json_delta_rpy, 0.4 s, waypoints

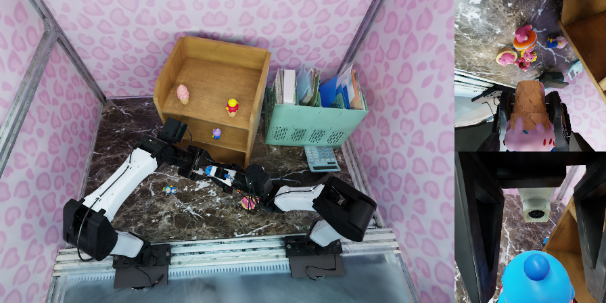R 245 42 170, 47 87 -17, 86 -40 33, 34. L 239 50 204, -5 -69 -72, 86 -39 33, 55. Camera -110 2 972, 47 -2 -88, -6 -100 -1

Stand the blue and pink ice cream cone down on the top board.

{"right": {"position": {"x": 0.0, "y": 0.0, "z": -0.1}, "rotation": {"roll": -0.1, "pitch": 0.0, "yaw": 0.0}, "grip": 0.00}, "left": {"position": {"x": -8.4, "y": 33.0, "z": 34.8}, "rotation": {"roll": -0.7, "pitch": 1.5, "yaw": -1.4}, "grip": 0.61}}
